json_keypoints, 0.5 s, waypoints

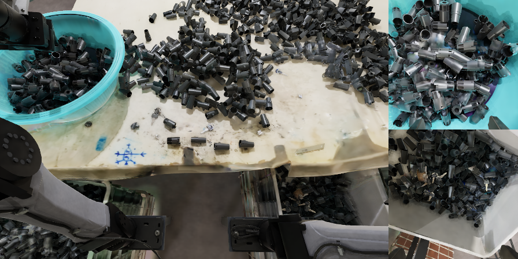R 41 -549 35, -1 1 -100, -87 -49 0, 91. L 423 386 249, 46 21 -86, 14 -98 -17, 59. Camera 52 2 563, 42 1 -91, 1 -100 -1
{"right": {"points": [41.9, -550.3, 155.1, 89.7, -521.6, 35.1, -7.4, -576.1, 35.0]}, "left": {"points": [366.9, 360.6, 352.4, 428.2, 347.4, 242.7, 417.2, 424.9, 255.9]}}

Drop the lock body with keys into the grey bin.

{"right": {"points": [41.4, -549.2, 154.9, 89.3, -521.2, 34.6, -9.0, -574.8, 35.1]}, "left": {"points": [366.7, 361.2, 352.4, 428.1, 347.0, 242.7, 417.1, 425.6, 255.8]}}
